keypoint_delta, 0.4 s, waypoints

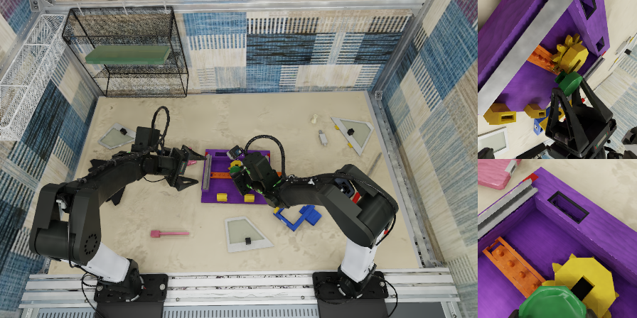R -20 842 446, -50 64 59, 76 0 65, 38. L -141 783 426, 77 60 21, 37 -70 62, 79. Camera 898, -2 86 51, 100 2 0

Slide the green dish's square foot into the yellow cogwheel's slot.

R502502506527501523470501474 L500500500498503497502497503
